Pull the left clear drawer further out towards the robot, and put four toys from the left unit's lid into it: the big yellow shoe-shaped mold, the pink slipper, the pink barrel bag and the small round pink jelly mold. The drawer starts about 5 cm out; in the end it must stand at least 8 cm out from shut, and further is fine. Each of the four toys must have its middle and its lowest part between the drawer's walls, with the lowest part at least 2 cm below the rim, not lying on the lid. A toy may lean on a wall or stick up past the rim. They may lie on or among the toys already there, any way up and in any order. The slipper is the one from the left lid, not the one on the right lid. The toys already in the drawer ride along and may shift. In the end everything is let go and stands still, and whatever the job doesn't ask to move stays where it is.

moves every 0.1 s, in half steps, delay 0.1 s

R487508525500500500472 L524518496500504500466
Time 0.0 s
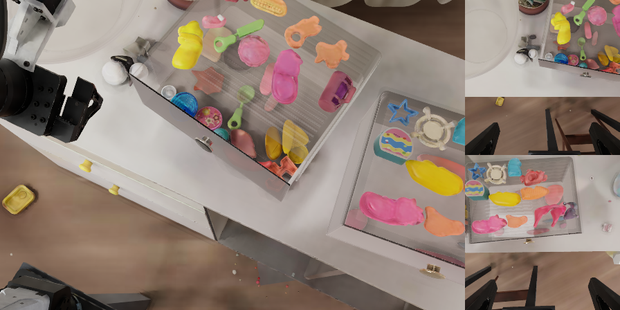C573 R581619247521589542591498458095 L447623311518588543591502459095

R473514548503498501472 L549534492500508500466
R451526590505498502485 L587562485501514497480
R445536617507504501500 L608570483505514496500
R443540637509508501500 L620576486508514494500
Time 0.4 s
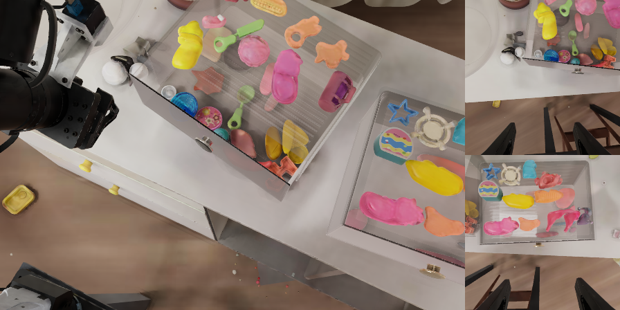C573 R574622255517589543593499464067 L457631308521590538587501451061

R445538643511512500500 L623572493510510493500
R449534646513514501500 L606558503511506491500
R447532646515514500500 L589546510511502491500
R446524649519512499500 L553524517510496493500
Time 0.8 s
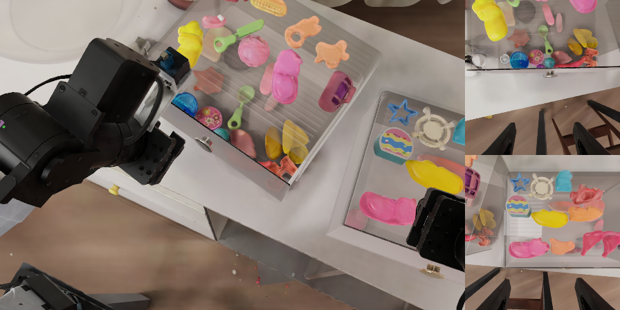C573 R561631276514589542594501467067 L476645303526590536580500440061

R443514652521512498500 L527510517508494494500
R441510653522510500500 L508498514507494497500
R439512654522510500500 L502498510504494498500
R438518650520508500500 L500500504
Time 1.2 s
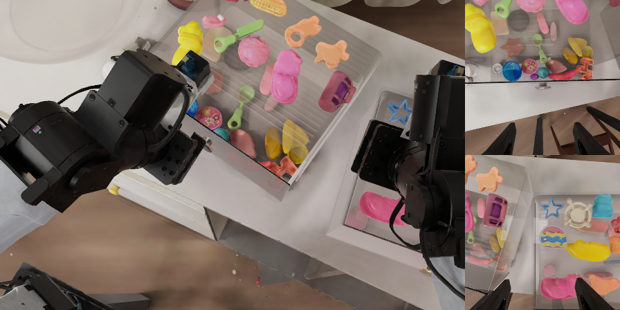C573 R550638298514588546594502467067 L481647305528588539580500440061

R436522647517506499500
R447516627515506500500
R458512605513506499500
R480502561511508500500
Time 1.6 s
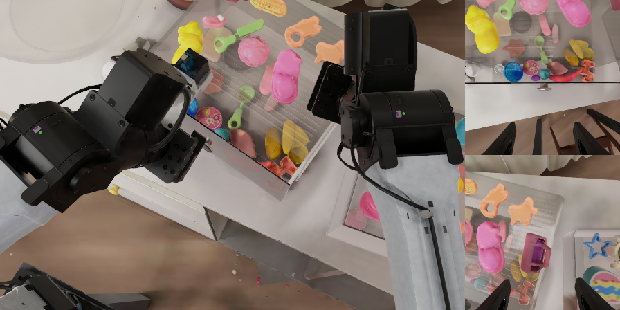C573 R539643320513585551595505468067 L481646305528587540581501442061

R495496528506508500500
R503494507504506498500
R505492507503506497500
R504492505503504497500
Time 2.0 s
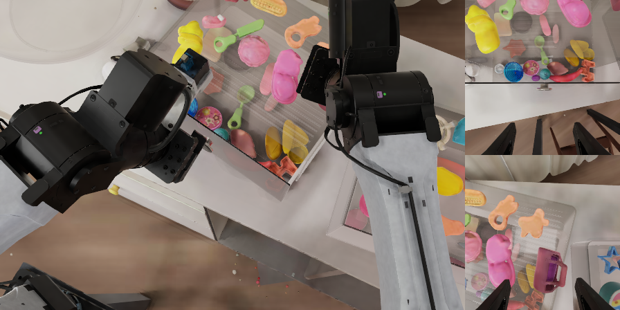C573 R537644325513584553594506467067 L481646305528587540581501442061

R504494505503504497500
R502500504
hold
R497502503
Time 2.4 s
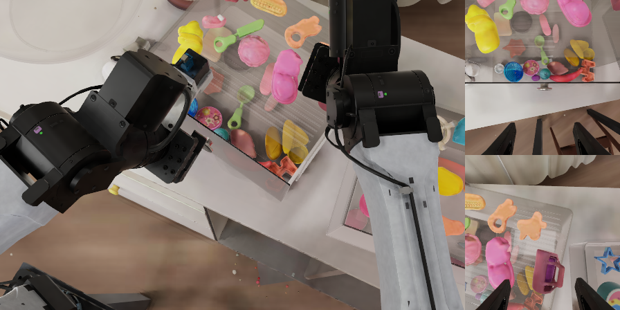C573 R537643326515583554594506466067 L481647305528587540581501442061

hold
hold
hold
hold
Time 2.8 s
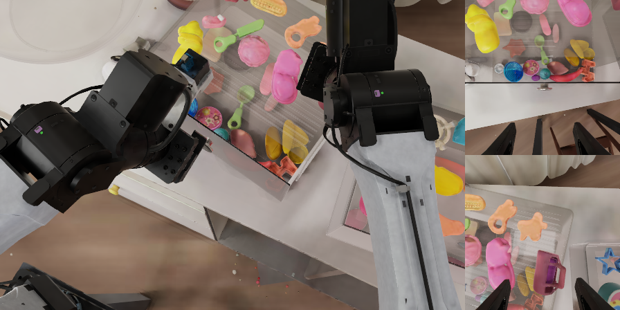C573 R537643326515583554594505465067 L481647305528587540581501442061

hold
R507522501494510502500
R515546505490520502500
R517564504486522502500 L503524503
R518574497481522501500 L508546508
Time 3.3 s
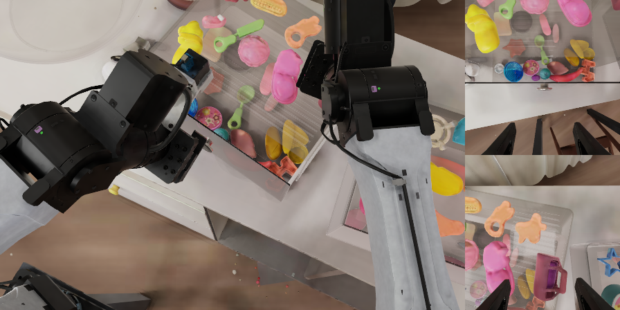C573 R538646327517584552592505461067 L481647305528587540581501442061

R514564492482516499500 L513580514496500502500
R512550493487510499500 L523594523
R509538492490506498500 L528600530501500497500
R508534492490504498500 L531598532503500497500
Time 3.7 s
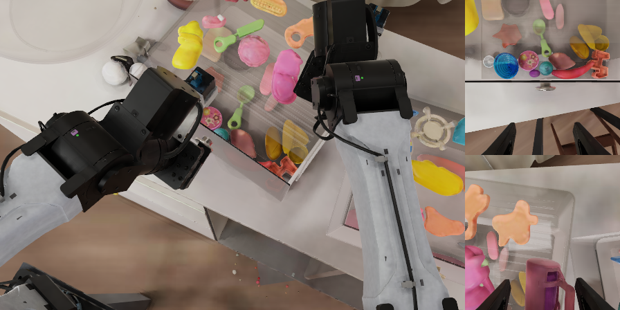C573 R539657327520588543589502455067 L481662305524591535581502442061

R508536492490502498500 L533576536508500492500
R506542493488502498500 L533560536509500490500
R505534491491502499500 L529536533511500489500
R505522491493502499500 L525522528509500490500
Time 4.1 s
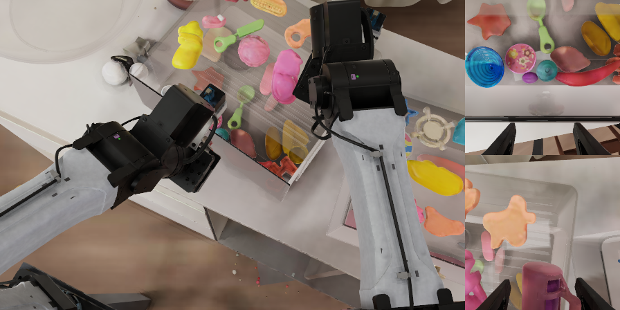C573 R539660327521589541589500454067 L483678308522591534581502442061

R507514491493500499500 L520510522508500492500
R507514491 L514506518506500493500
R505512491495500498460 L509502511505500496463
R505512491496500500460 L506500508503500497463
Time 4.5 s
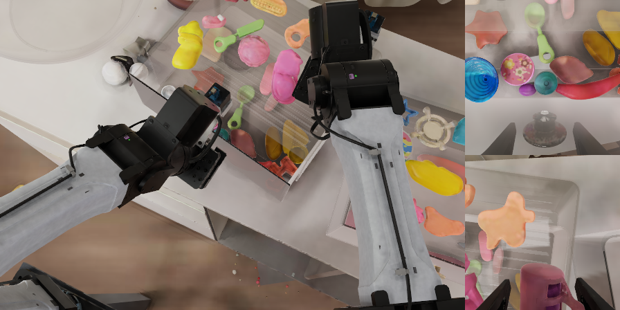C573 R539661327521589540589500454058 L485681310525590537581501442053

R505512491496500500460 L504500505501500497479
R505512491496500500460 L504500505501500497487
R503512492496500500460 L504498505501500497487
R501510493496500500460 L504500505501500497487
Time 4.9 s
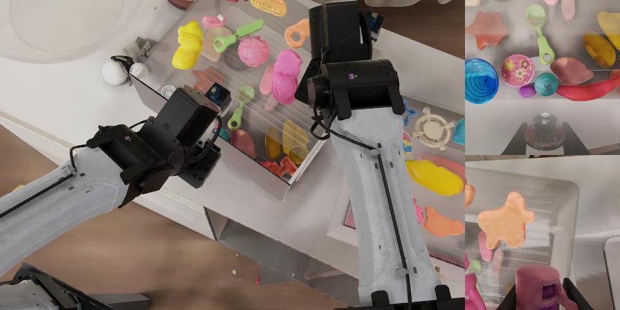C573 R539661327521589540589500454042 L485681311525590537581502442037

R501490493500500500490 L497500493
R501470493504500500490 L489500483
R495444489509500501490 L473500462
R489416485516502502490 L457500440
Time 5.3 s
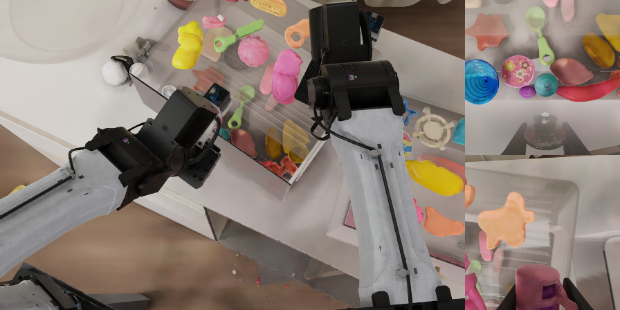C573 R539661327521589540589500454042 L485681310526588539581501442037

R463412470512508502490 L446500423
R439408458512512502490 L442500418494500502490
R414418450509516501490 L442500418495500504490
R407428444507520501490 L442500418495500504490
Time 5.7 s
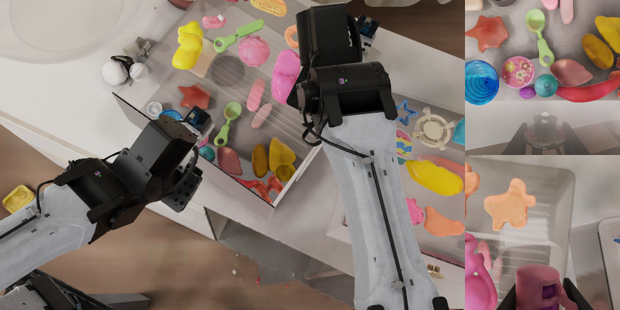C573 R534658322523590537587498452042 L478681301527588540581501442037

R424430448507522501490 L443500422495500504490
R442434455507524501490 L446500423494500502490
R473446472507520501490 L453500435494500502490
R494464485506516500490 L462500447495500504490
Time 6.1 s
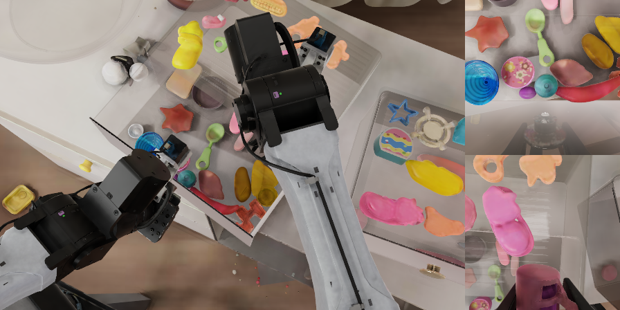C573 R519652314524590535585498447042 L471681290527588540581501442037

R507484495504512498490 L475498467495500504520
R506486500504508500490 L484498478495500504520
R504484505506506500490 L490496487494500502516
R503482507507504501490 L493492490
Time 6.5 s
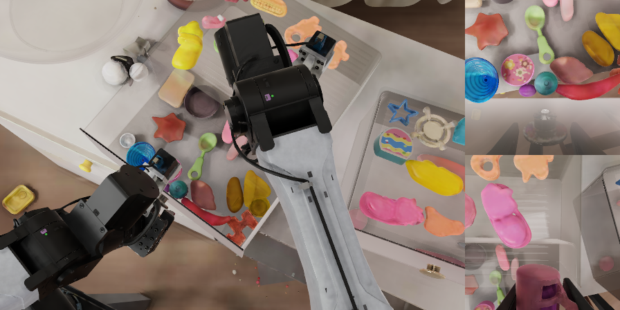C573 R519652312526591533582497444042 L468681286527588539581501442055

R503482507506502500490 L494462492
R502484506 L495432493
R500490504 L499382498
L498352496
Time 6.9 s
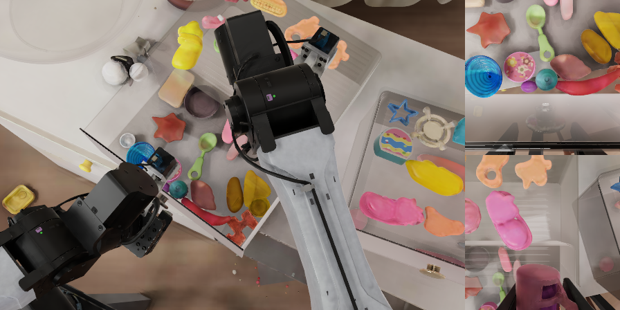C573 R519649313527590535582498442042 L467676285526589538581502442056

L496352517498494501500
L493370535494488502500
L495424576493478505500
L502466608493472503500
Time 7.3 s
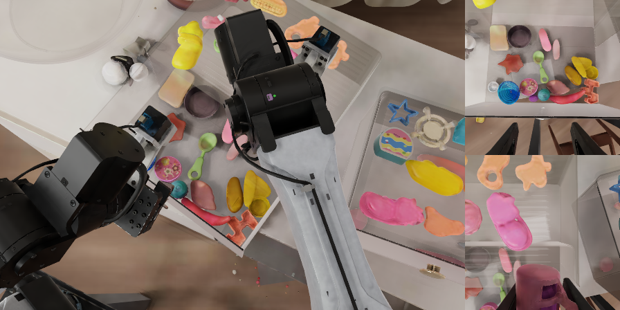C573 R519649313527589536582498442042 L471652291530585543582499443056

L509492629497468499500
L522484645504468494500
L531470656512466488500
L535464665516464487500
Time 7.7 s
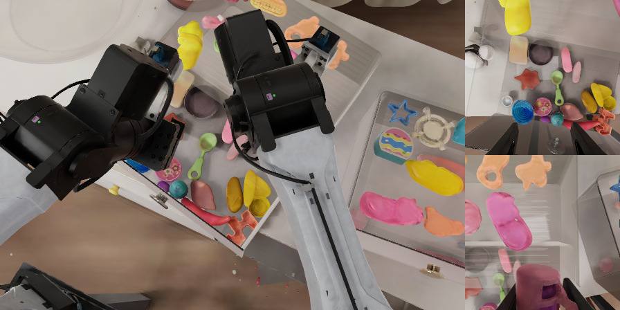C573 R519649313527590535582498442042 L473653313518589542591500459056

L529466666517462489500
L523468666518460490500
L516472641516464491500
L508474616513468495500
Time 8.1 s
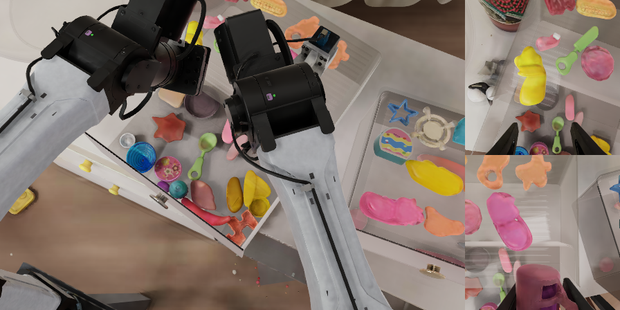C573 R519649313527589535582498442042 L479652339515586549597497475056

L497476569509476496500
L490476537506484500500
L483480511504490500500
L485480506503492501500
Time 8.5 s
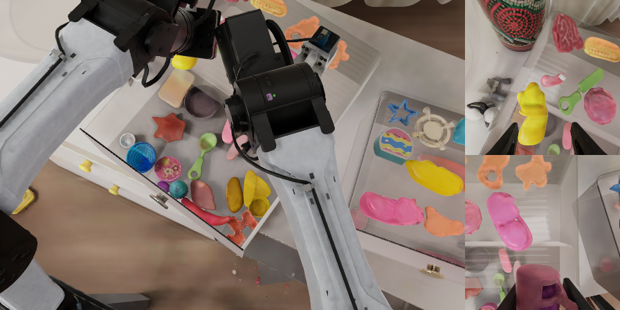C573 R519649313527589535582498442042 L481651350512584553599496484056

L485482506503494501500
L485482506503494501500
L487486505
L490492502
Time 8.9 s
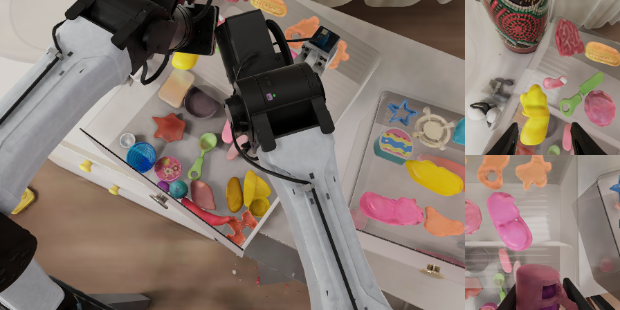C573 R519649313527589535582498442042 L480649350511583554599496485056

L495496498
hold
hold
hold
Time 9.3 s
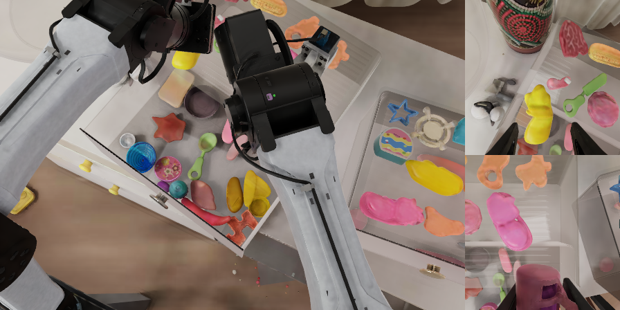C573 R519649313527589535582498442042 L479649350510583554599497487056

L502496499
L502496499
L502496499
L502496499
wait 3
L498524505494500502500
L494550511490500507500
R480500478 L492566512486500508500
R460500456 L493580514482500510500
R431508425 L495574509484500509500
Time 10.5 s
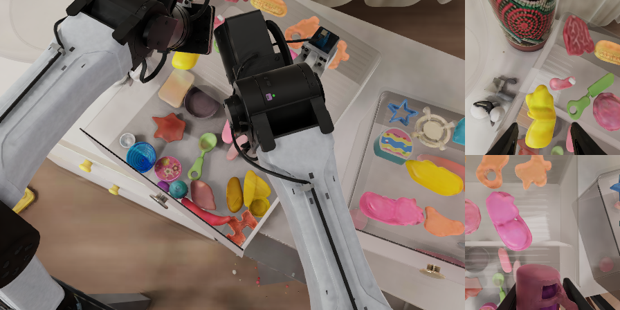C573 R519651312528590534582497442042 L478653351508585552599498488056

R407494405508502503490 L498564505486500508500
R422516424515504505490 L499552503489502505500
R452548453518506507490 L498548501489502505500
R484586487516510506490 L498548501489502505500
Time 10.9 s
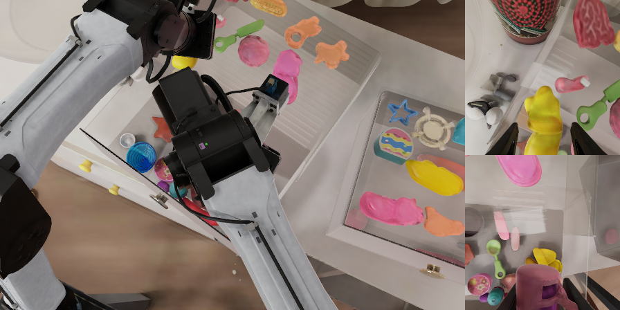C573 R505658297528591530584492446042 L478659352506588548599500488056

R500604511516510506490 L498548501489502505500
R497586523518508507490 L500544500491502504500
R496572528518506507490 L499538498491502504500
R498556527518504506490 L499532498493502503500
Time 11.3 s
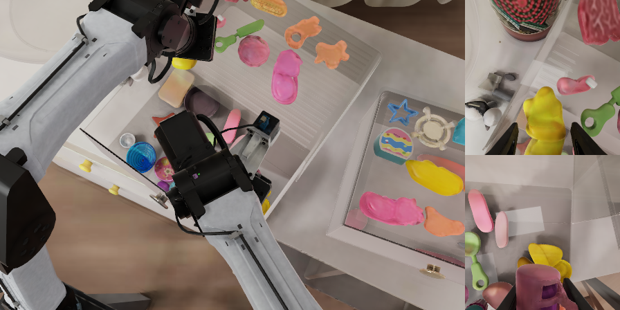C573 R504675294528591530583493444042 L478662352505589546599501488056

R500556522514504503490 L499532498493502503500
R506542515509504501514 L499532498493502503460
R507526510506504500513 L499530498493502503460
R508508508504504500512 L499528498494502502460
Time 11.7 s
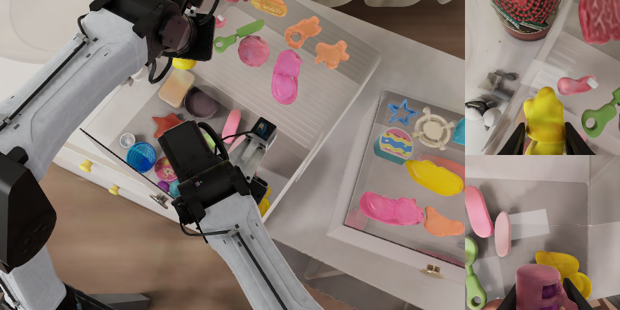C573 R503683296526590534583497444048 L478662352505589546599501488041

R510504502 L499528498494502502460
R511506500 L499526498494502502460
R511506500 L499526498494502502490
R510474498 L498502496500500500490
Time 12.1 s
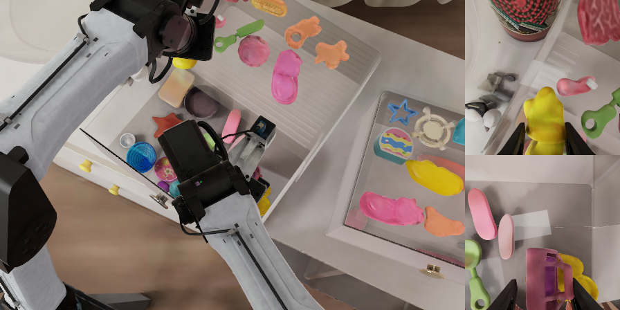C573 R503683297526590535582499443054 L478662352505589546599501488041

R509440496 L498478496505500496490
R505388496 L495460487507500495490
R501340497 L490442476510500493490
R509316511506494500510 L485432459512502493490
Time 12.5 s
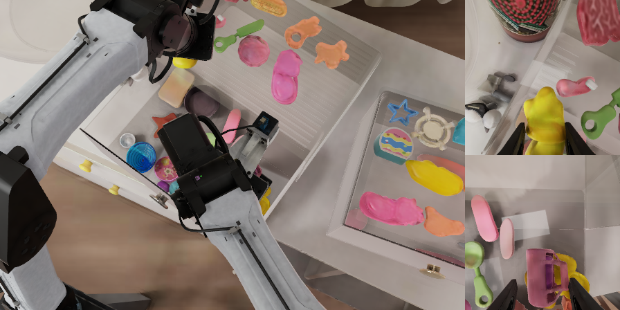C573 R503676298527590535582498443054 L478662352505588547599501487041

R522314517505490496510 L478424444512502493490
R549362553508474492505 L485426459514502492490
R566414589510458487500 L494434476512502493490
R574482619507446482500 L501452487508502494490
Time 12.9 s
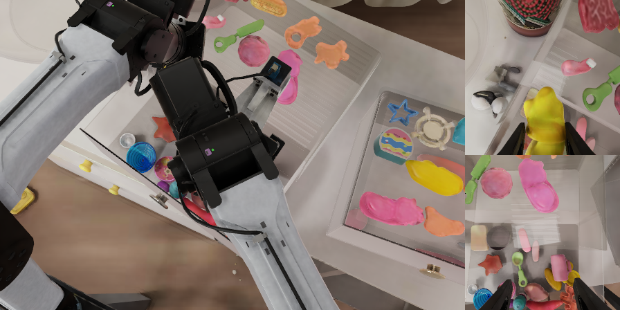C573 R505648307522586546584507446063 L475657347506587548599500487041

R561506644511436485500 L502464488507502495490
R531500641516436491500 L502464490507502495490
R511484628521438498500 L501464491507502495490
R488472583520452500500 L501466491507502497490
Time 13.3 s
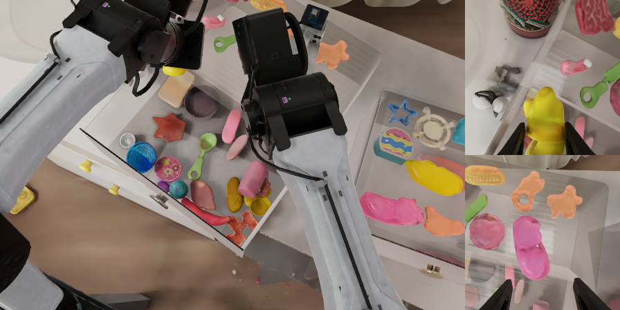C573 R521651326520583552593500464063 L475656346507587549599499487041

R475470548514466503500 L501470493506500498490
R469474524510476504500 L500482496
R472478516509484505500
R473484514506486504500
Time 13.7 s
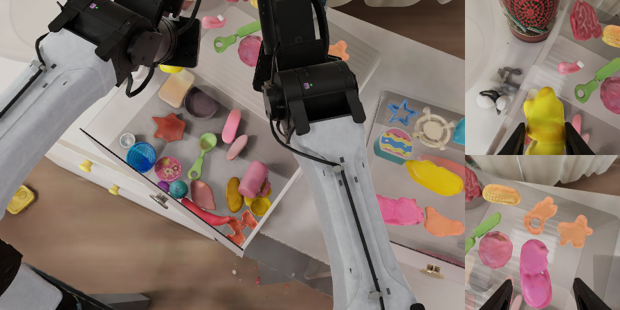C573 R521649333514581557597501476063 L475652345508586551599498487041

R475484513506488504500
R482486510506492504500
R487492505503494503500
R490496502
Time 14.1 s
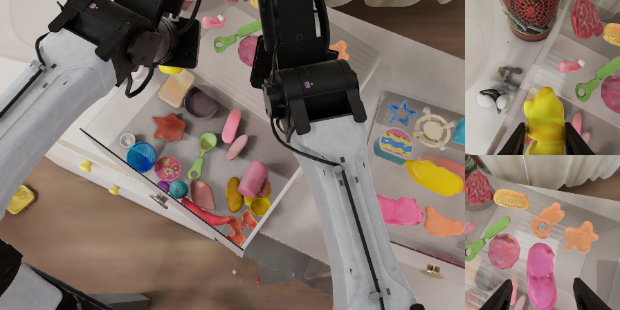C573 R520648335510580560598503480063 L475652345508586551599498487041

R493498499
R496498500
hold
hold
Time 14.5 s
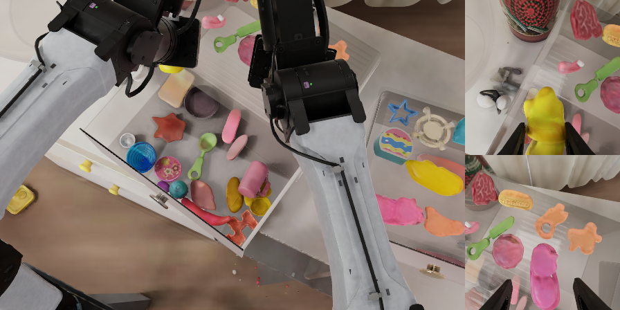C573 R519647335509579560598504481063 L475652345508586551599498487041

L501504502
L501504502
R502504499 L500506500
R501504497 L502506499
R503502497 L502506499
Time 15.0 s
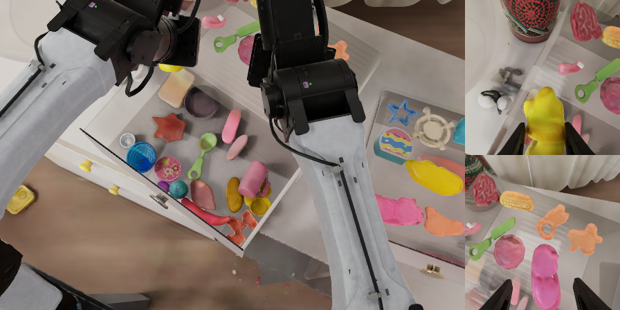C573 R519647335508579561598504481063 L475651346508585552599498487041

R503502497 L502506499
R503502497 L502506499
R501502497
R503502497
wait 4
R504526498495502498500
R504550500490502498500
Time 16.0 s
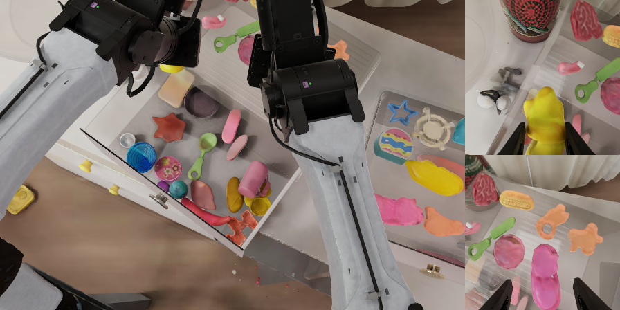C573 R519648335509579560598504481063 L475652345508585551599498487041

R505562502488502497500
R505566507488502497500
R505562507490502498500 L491502473496518502490
R506552504490502498500 L480502448494536502490
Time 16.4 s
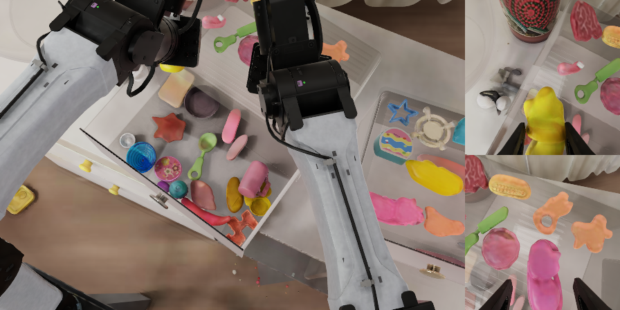C573 R519655335510583555598501481063 L475652345508586551599499487041

R504540505493502499500 L467500406492564506490
R504534509 L460480380495584504490
R505530507497502499500 L466510399500578500490
R505526507497502499500 L482556421500566500490
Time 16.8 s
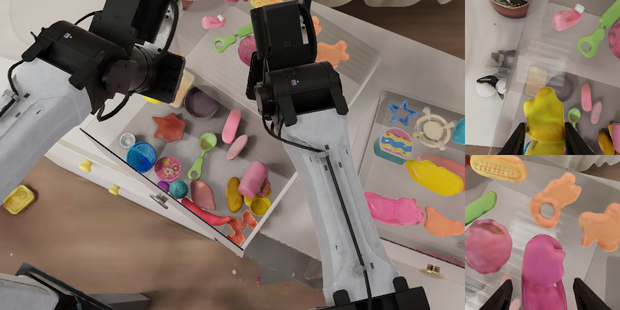C573 R519661334511585552598499481063 L469657332516589542593501463041

R505522507 L499602457499546498490
R505522507 L510618487503530497490
R505522507 L515592511509516492490
R505522507 L517576525513510490490
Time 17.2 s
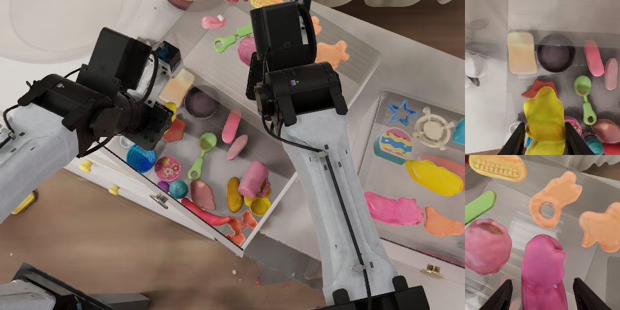C573 R519661334511585552598499481063 L466675321521592533583501445041

R505522507 L517554530513508490490
R505522507 L516542528513506490490
R504522505497502499460 L515518524511506491514
R503520501496502500460 L511502517509504492513
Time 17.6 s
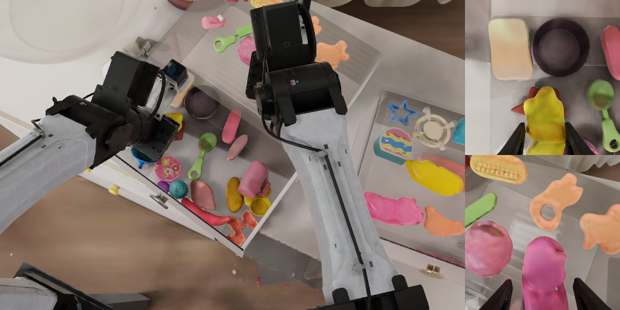C573 R518661335510584553598500481055 L468686322522591535582502443041

R505520496495502498460 L507496510504504494512
R503520492493500499460 L504496505502504495500
R502520490493500499460 L503496501500504496500
R502520490493500499460 L502498499498504496500
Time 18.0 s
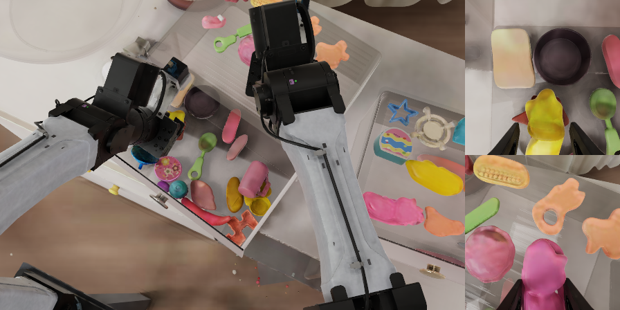C573 R518661336510584554598500481042 L468687324524589538582502443053

R503494492497500499490 L501470497
R503466492504500500490 L499444498
R496448484507498501490 L499394498
R488430477509496501490 L501350502
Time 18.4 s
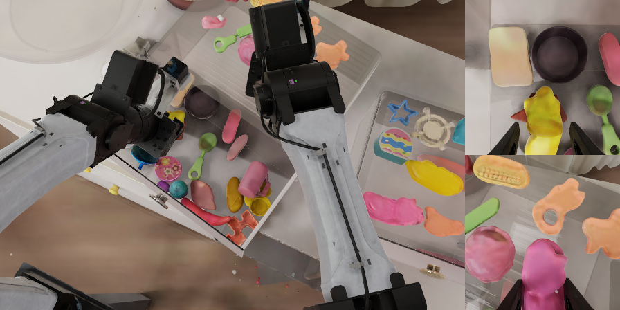C573 R518661336510584554598500481042 L468685324524590536582501442053

R476422464509494501490 L495326498
R465412454510492502490 L486330488500502500500
R466414460510492502490 L443370487493510503517
R474414474513492505490 L404402493488518507517
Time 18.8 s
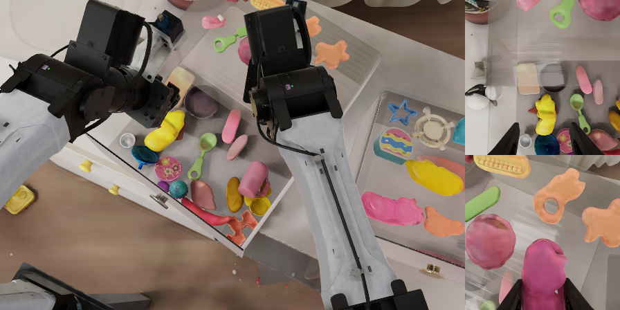C573 R517661332511585551598498482042 L469658329528587542581502442057

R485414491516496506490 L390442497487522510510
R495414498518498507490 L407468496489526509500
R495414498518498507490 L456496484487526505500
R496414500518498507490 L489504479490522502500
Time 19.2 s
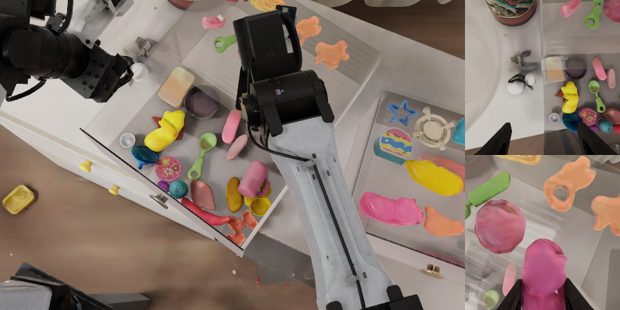C573 R515661330511586550599497484042 L452648332526589539579504439070

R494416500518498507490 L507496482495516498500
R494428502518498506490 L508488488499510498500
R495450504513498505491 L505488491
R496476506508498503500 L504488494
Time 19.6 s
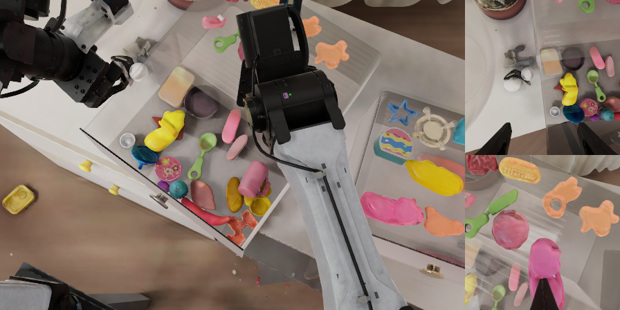C573 R515652329509583555599500484000 L451649330528590534574502433070

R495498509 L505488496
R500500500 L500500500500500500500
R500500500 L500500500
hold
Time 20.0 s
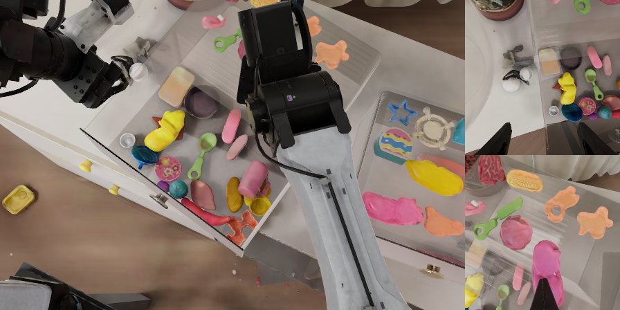C573 R514649329507582557599502485000 L452648330528590533574502432070

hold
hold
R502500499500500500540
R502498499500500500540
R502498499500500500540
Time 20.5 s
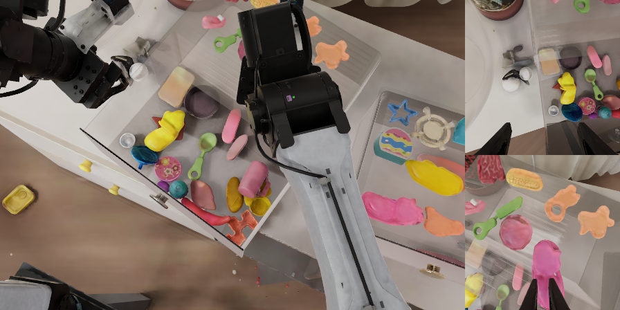C573 R514650329507582557599502485026 L452648330528590533574502432070

R502496499500500500527
R500498500500500500520
R499498498500500500507
hold
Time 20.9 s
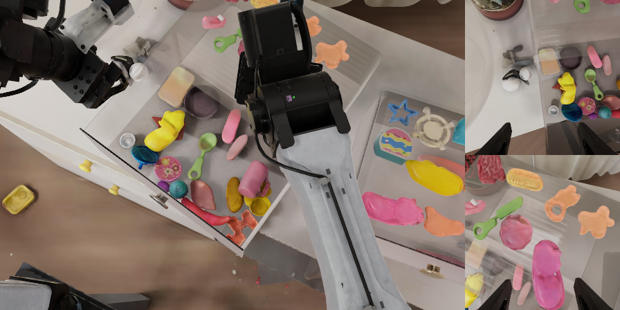C573 R514650329507582557599502485065 L452648330528590533574502432070

hold
hold
R504518500496500500500
R508534503493500499500
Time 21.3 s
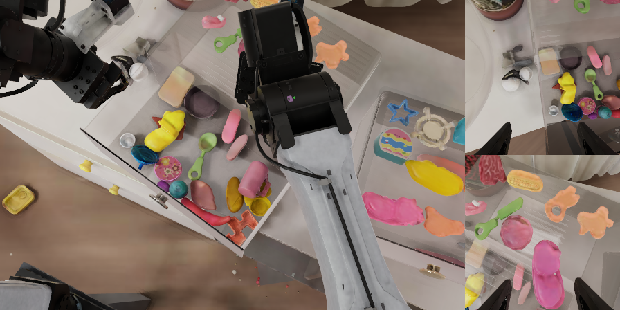C573 R514649329507582557599502485065 L452648330528590533574502432070

R508550503488498498500
R508566503486498497500
R509572505485498495500
R510580504483500496500
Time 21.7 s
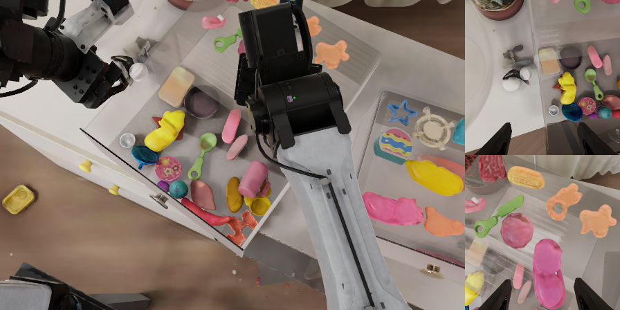C573 R514650329506583556599502486065 L452648330528590533574502432070

R507582506483500496500
R506584504483500496500
R506580504483500496500
R506576504485500495500
